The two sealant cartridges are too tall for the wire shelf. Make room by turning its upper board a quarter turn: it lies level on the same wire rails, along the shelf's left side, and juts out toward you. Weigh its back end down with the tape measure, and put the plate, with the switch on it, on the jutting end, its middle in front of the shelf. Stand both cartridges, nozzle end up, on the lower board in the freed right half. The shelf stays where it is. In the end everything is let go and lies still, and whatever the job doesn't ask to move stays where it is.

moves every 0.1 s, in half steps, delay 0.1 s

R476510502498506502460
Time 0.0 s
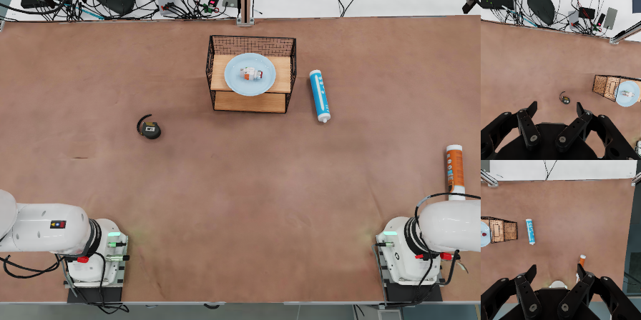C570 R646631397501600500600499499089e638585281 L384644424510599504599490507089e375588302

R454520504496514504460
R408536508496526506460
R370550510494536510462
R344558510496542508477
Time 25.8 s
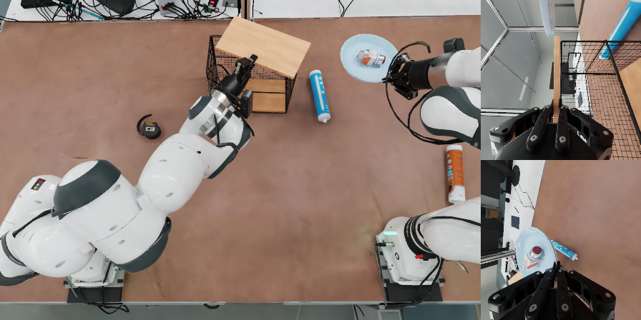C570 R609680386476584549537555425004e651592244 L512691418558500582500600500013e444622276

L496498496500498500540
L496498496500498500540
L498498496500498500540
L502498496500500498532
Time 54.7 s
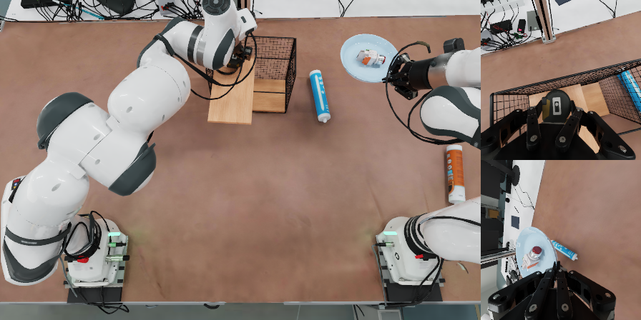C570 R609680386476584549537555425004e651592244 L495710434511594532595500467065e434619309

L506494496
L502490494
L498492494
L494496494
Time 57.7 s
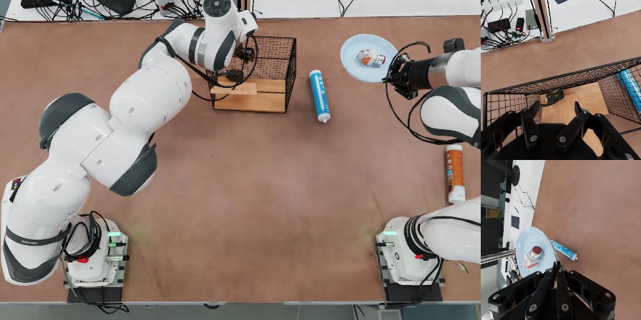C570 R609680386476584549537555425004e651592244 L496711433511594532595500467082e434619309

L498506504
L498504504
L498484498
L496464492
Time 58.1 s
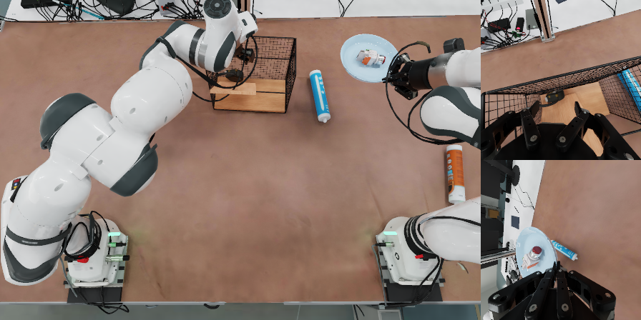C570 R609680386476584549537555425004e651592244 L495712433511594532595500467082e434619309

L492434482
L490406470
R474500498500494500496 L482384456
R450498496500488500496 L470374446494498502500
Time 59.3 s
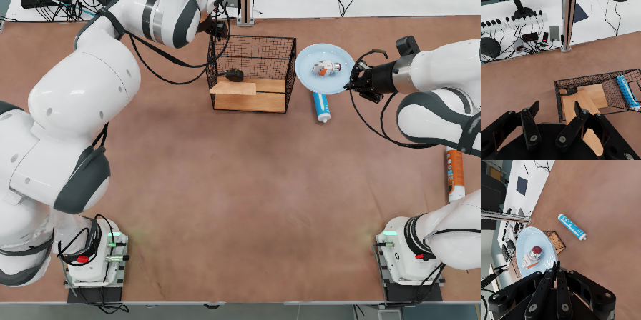C570 R575677379460583539560556443004e656590255 L471678428507593536597502476082e418599295

R338516522498458498496 L362484464492488498500
R338520522498460498496 L374486464492490496500
R344532522496464498496 L400494466492492496500
R350542524496468498496 L420500468492494494500e418468486
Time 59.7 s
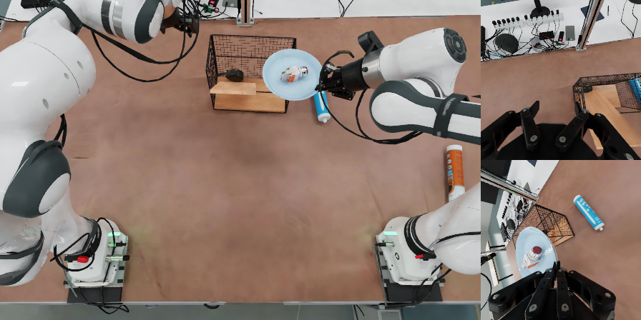C570 R554677377452583530571556458004e650586268 L449673427503593537599503484082e406592291

R362556530496474498496 L432504470494496496500e438476484
R370568532498480498496 L432504476496496498500
R382578536498486498496 L414500478496494502500
R390584540500492498496 L394498480496494502500
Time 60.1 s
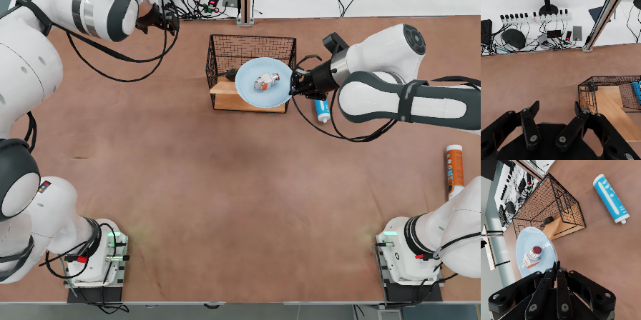C570 R536682377448583521576556468004e639585280 L437670426505593536599499489082e398589288

R398588542502494498496 L392500484494494502500
R402590542 L400502482494494502500
R406592542502498496496 L436506478494496504500
R408592540 L466512474494498506500
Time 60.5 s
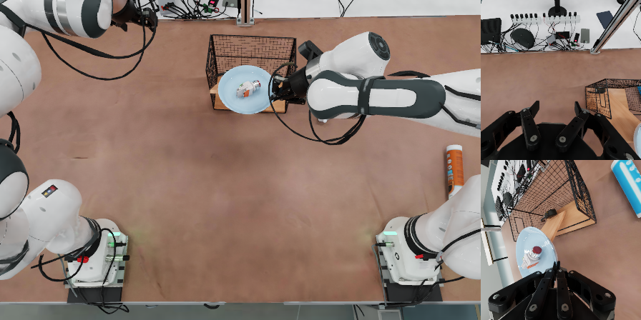C570 R523691379447583519578556471004e626586288 L422667427505593537600497493082e395587286

R426596534500498496496 L490514470494500506500
R446608526500498494496 L496518470494502506500
R500500500500500500496 L500500500500500500500
R500500500 L500500500
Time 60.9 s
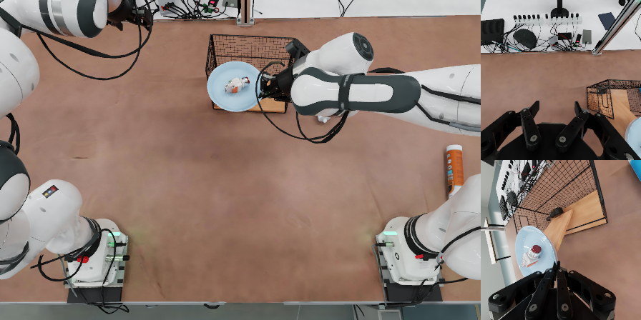C570 R515691381445581519576558472004e620588291 L420666426504593537600498494082e396587285

R506490498
R506494498
R508502498
R508510496
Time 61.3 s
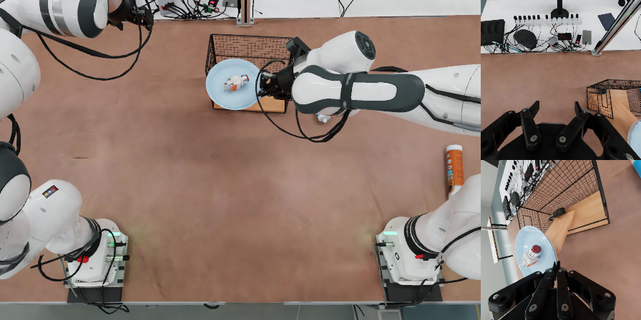C570 R515689382444580520576560473004e621588291 L421666427504593537600498494082e396587284

R510516496
R510518496
R510520496
R508516498
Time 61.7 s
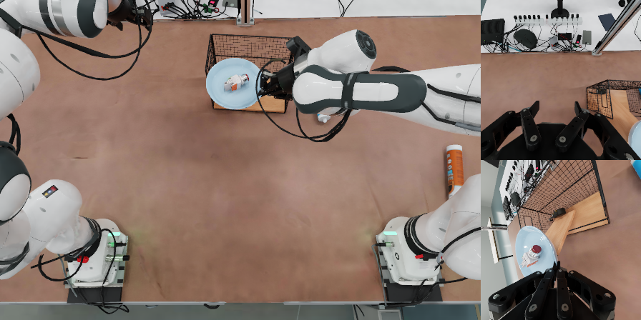C570 R515689381444581520576559473004e621588291 L420666427505593537600497494082e396587285

R504512498
R500506500
R498502500
hold
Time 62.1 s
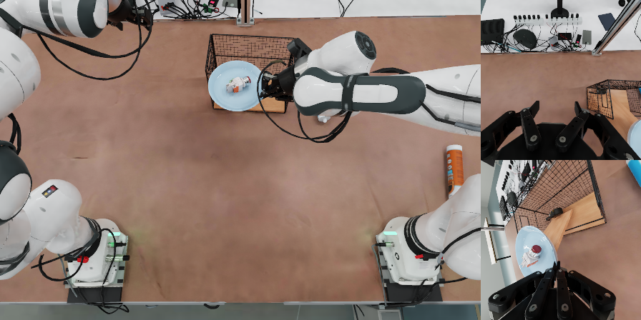C570 R516690381446582519577558472004e621588291 L420666427505593537600498494082e396588285

hold
R498502504
R498502504
R502482504 L518506496500508506460
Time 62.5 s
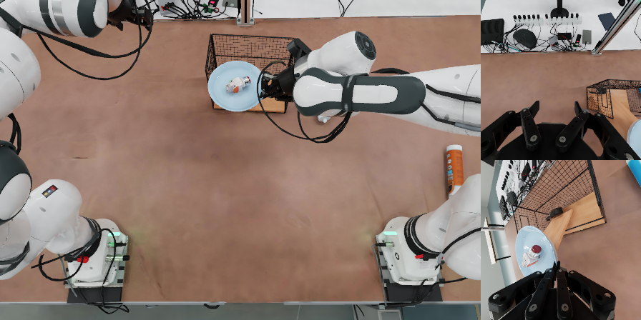C570 R516690381446582519577558472004e621588291 L420666427505593537600498494082e396588285

R506460504 L536510492502516512460
R542452508500498500496 L568516486502530520460
R574444512498494502496 L590520482504540528462
R612450518498492502496 L608516480506548536478
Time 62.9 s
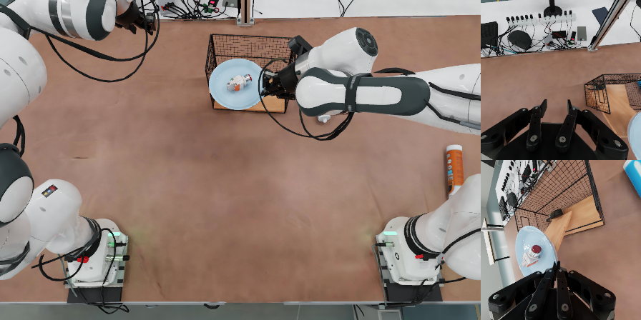C570 R518687382447582520577557472004e624587290 L427668425504593536599502485046e397588285

R640462518500490500496 L620510482508554536486
R652470516500488498496 L620502486508556534500
R652476510502486498496 L614496490506556530500
R648476508502486500496 L608490496504558526500e504506532
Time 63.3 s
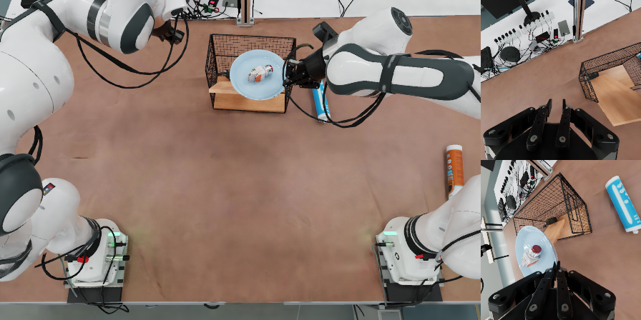C570 R537683387447583517579555473004e634585287 L446672419497592538590520460028e401589285

R644474510502486500496 L604486500502558524500e516510528
R642474510502486500496 L600486506502560524500
R638472512502486500496 L598488508504562526500
R636472512504486500496 L590496514504562526500
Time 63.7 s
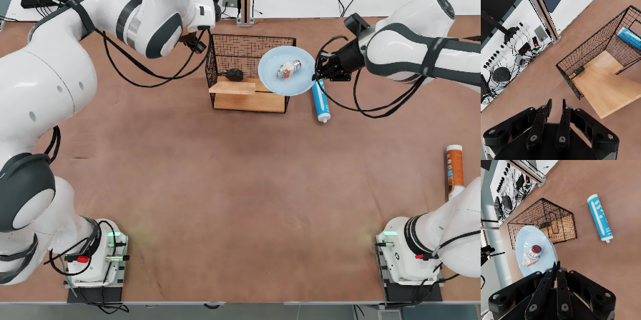C570 R559681390448584513581554476004e644585282 L463675416497593537570528435028e406591289

R634472514504486500496 L588506516504560528500
R616474512504486500496 L582516522502558526500
R598474510504488502496 L578522526500554526500
R558474506504490502496 L572524530500552524500
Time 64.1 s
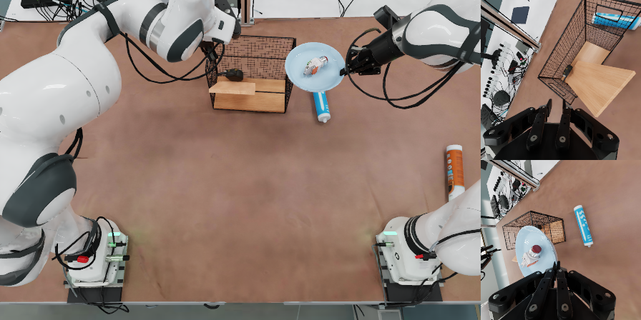C570 R579680393448585510583553479004e650586279 L474680415497594535542533416028e412595292

R526476504506492502496e500500484 L568524532500550522500
R504476504506492502496 L564522534500548520500
R496478504506494502496 L560520534498548518500
R494478504506494502496 L556520536498544516500
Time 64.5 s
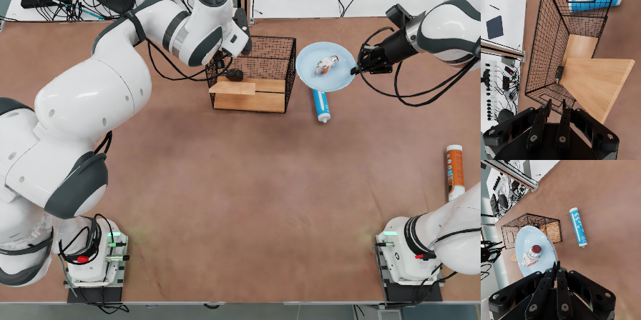C570 R585679393448585509583553481004e651586278 L481690416493595531515532406028e421601296

R494480506506496502496 L552518538498540514500
R496480506 L544522542502530508500
R496484504 L538526544504524506500
R496490502 L532528546506516502500
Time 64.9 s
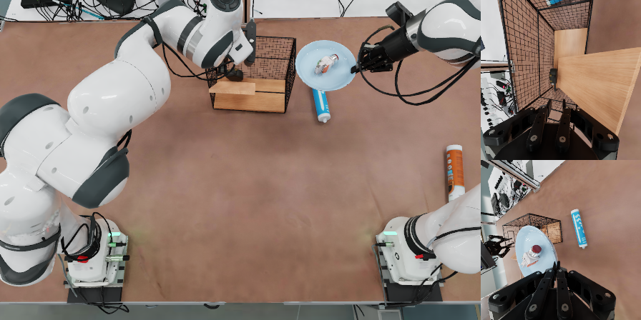C570 R585678393449585510584552484004e651586277 L484700418491596527494526404028e426607301

R496494500 L530528548510510498500
R494498498 L532524550512506494500e530538514
R496500498 L532522550512504494500e530538512
L532518548514504494500
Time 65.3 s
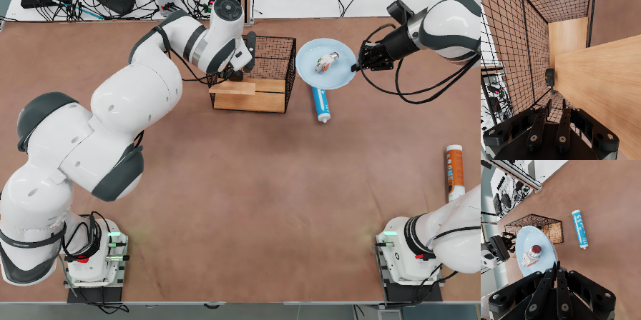C570 R585677394448585510583553484004e650586277 L483712421490596525491524403028e431613305

L530514550514504494500
L534492544514506494500
L536474536514506494500
L538456530514504494500
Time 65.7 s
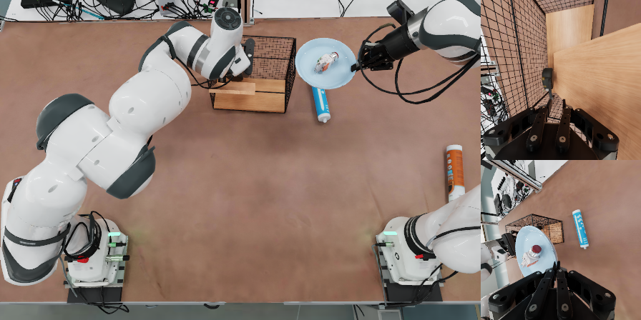C570 R584676394447584510583554484004e650586277 L482722424489596525490524403028e434618308

L540446526514504492500
L540446524514504492500
L538446524512504492500
L530454518510502494500
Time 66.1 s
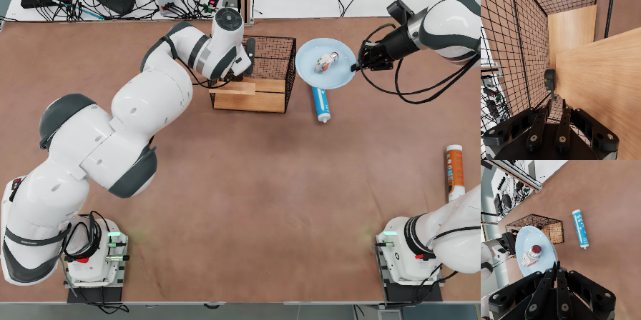C570 R584676394447584510583554484004e650586277 L484721426490596527489526404028e434619308

L518466510506502496500
L506480502
L498492496
L496498492
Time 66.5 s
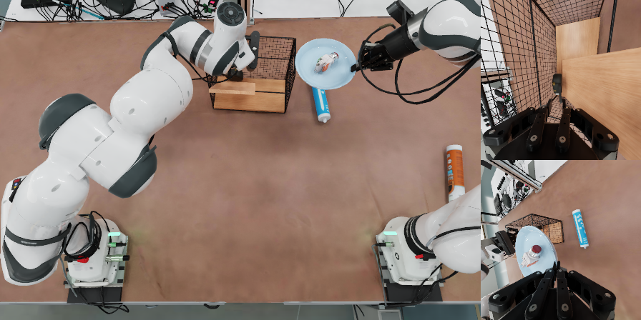C570 R584677394447584510583554484004e650586277 L488716429493595531489530405028e434619308

L494502492
L494502492
L492502492
L494502494
L496500496
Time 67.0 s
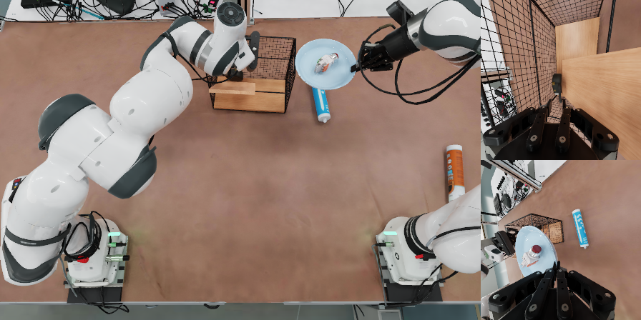C570 R584677393447584510583554484004e650586277 L487716428493595530489529405028e434619308

hold
hold
hold
hold
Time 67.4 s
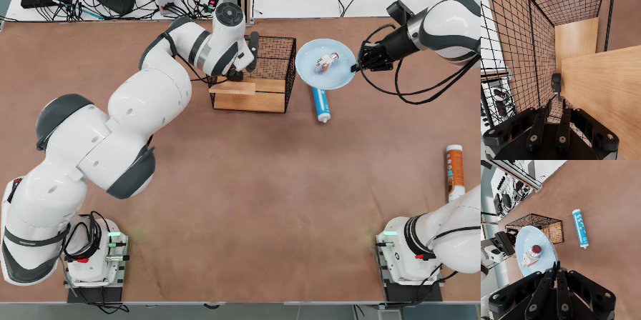C570 R584677393447584510583554484004e650586277 L487715428493595530489529405028e434618307

hold
L498518506
L498534512
L496552518
L498566524502502500500
L500574530
L500578534500504500500
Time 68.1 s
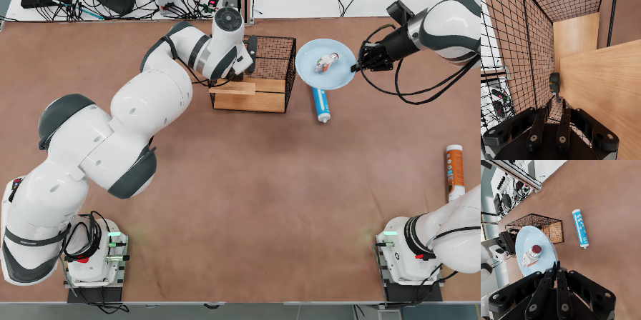C570 R584677393447584510583554484004e650586277 L486720428493595531489530405028e434619308

L502570532
L506560532
L510550532
L514546532
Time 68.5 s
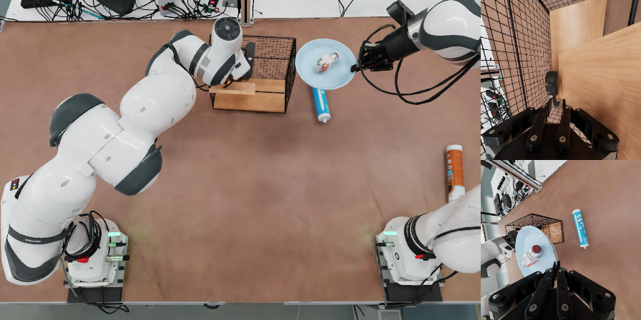C570 R584677393447584510583554484004e650586277 L484729430492595531488530405028e436623310

L516534528
L516528526
L516520524
L516516522
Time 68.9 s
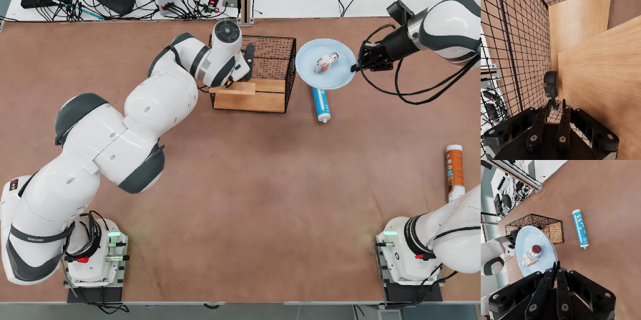C570 R584677393447584510583554484004e650586277 L484732431492595531488530405028e437625312

L516514520
L516516520
L514514520500502498472
L512510516500502500472
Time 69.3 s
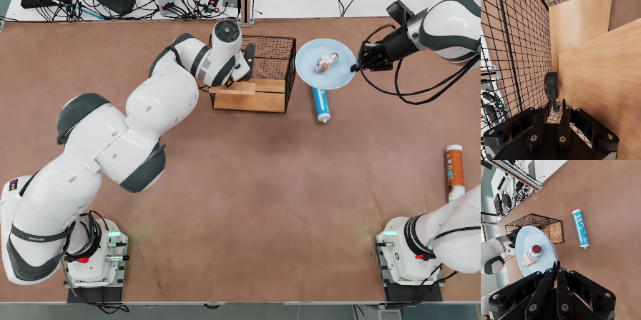C570 R584677393447584510583554484004e650586277 L484733432493595530488529405028e437626313

L510502510500500500472
L508498502500500500488
L506496498500500500491
L504496498500500500491
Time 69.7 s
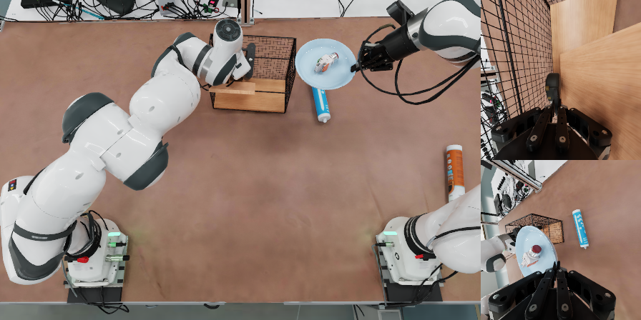C570 R584677393447584510583554484004e651586277 L485734434493595530487529405009e437628314

L504496498500500500491
L504496498
L504496498
L504496498
L504496498
L504496498
L504496498
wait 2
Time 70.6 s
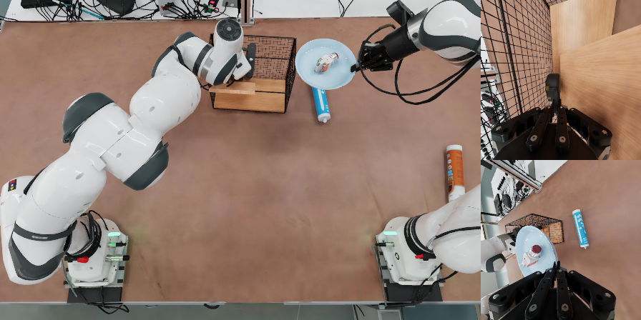C570 R584677393447584510583554484004e651586277 L486734434493595530487529405009e437628314

hold
hold
hold
L496500500
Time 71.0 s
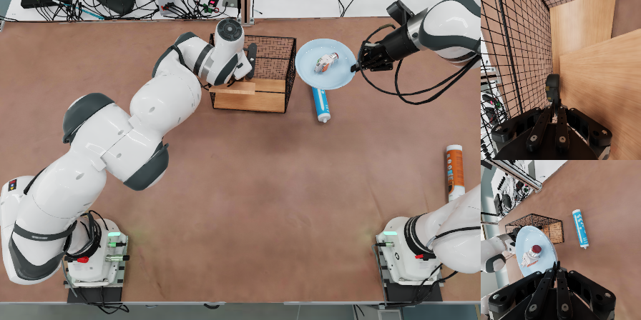C570 R584677393447584510583554484004e651586277 L486734434493595530487529405009e438628314

L496500500
L498490496
L502480494
L504470490
L506462486
L508438478
L506418470
L502398460
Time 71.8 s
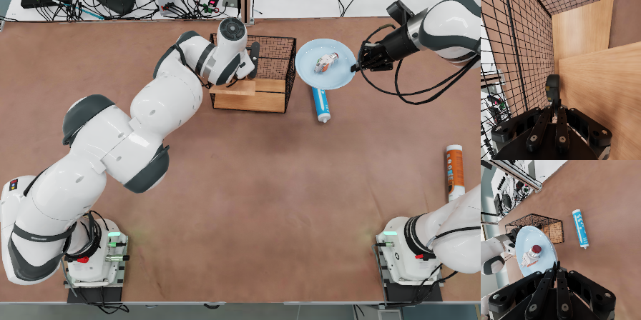C570 R584677393447584510583554484004e651586277 L489730433493595532486531406009e438627312

L500382454
L496376450
L490374448
L484378450498498506491
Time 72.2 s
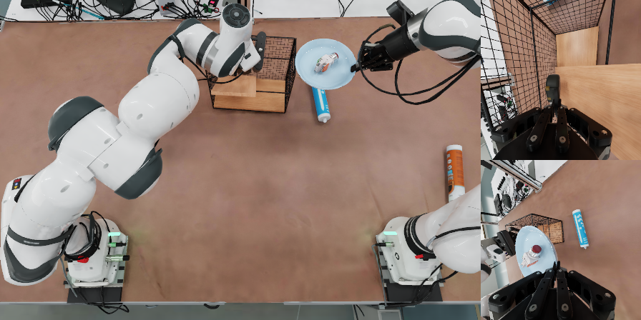C570 R584677393447584510583554484004e651586277 L494714428496595531487531406009e436621307

L482380452498496506491
L480382452500496506491
L480382454500496506491e466448460
L478376456502498500491e458440456
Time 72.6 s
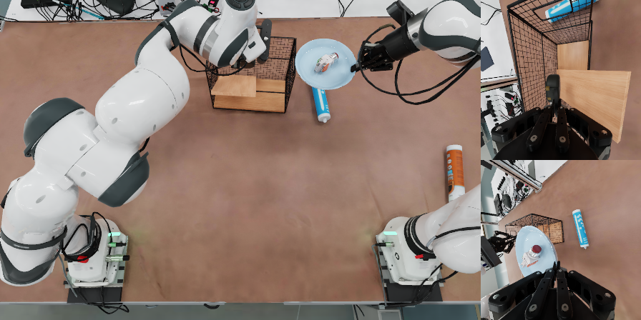C570 R584677393447584510583554484004e651586277 L497696422496595531487530406009e432613302

L476372456504498496491
L460370456508496484491
L440372452510496472491
L416400454510494468491
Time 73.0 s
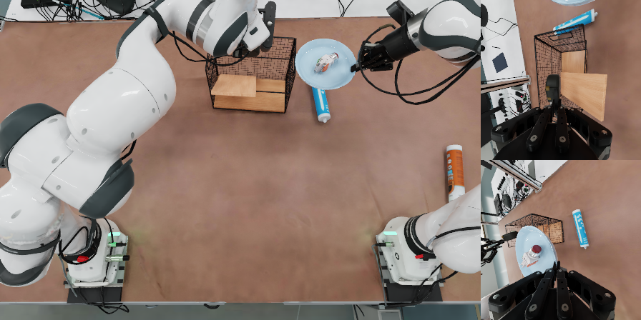C570 R584677393447584510583554484004e651586277 L499676418501593536489536407009e426606295

L402430450508496468491
L398466446504496470491
L406490446504498470491
L418512446504500474491
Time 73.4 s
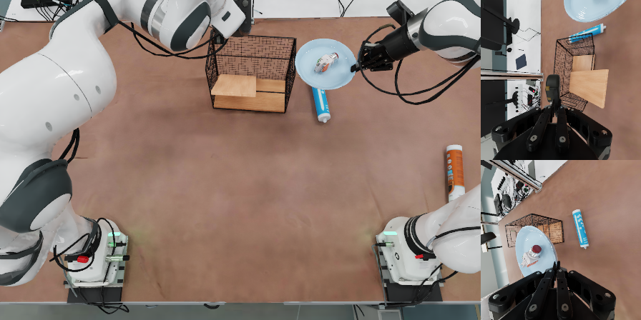C570 R584677393447584510583554484004e651586277 L486658417511588547500547412009e407593290

L430528448502502476491
L440534448500504476491
L444528454504504478491e314506548
L436526462512500482491e344510524
